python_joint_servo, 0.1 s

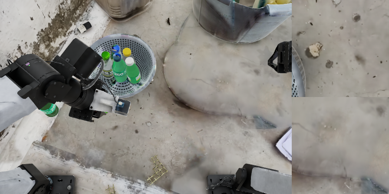R joints -13 78 97 -84 -6 -11, 275 -354 305, 44 0 -90, -1 -100 -1, 61. L joints -39 77 71 -66 11 66, 201 104 189, 11 -34 -94, -94 26 -20, 28. Camera -19 -6 742, 41 -1 -91, -1 -100 1
right.servo_j([-0.226, 1.355, 1.692, -1.471, -0.099, -0.192])
right.gripper.move(0.061)
left.servo_j([-0.682, 1.350, 1.241, -1.154, 0.193, 1.156])
left.gripper.move(0.028)

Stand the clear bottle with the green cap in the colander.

left.servo_j([-0.603, 1.309, 1.292, -1.104, 0.352, 1.111])
left.gripper.move(0.023)
